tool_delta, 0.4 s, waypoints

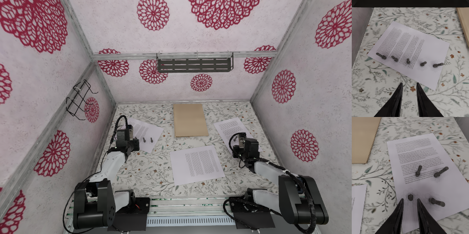R 366 831 431, 0 69 72, 100 1 0, 27. L -267 780 442, -4 76 65, 100 -1 7, 28. Camera 880, -1 77 63, 100 1 0

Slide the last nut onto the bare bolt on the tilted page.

R514518447494484507501 L500500500500500500499
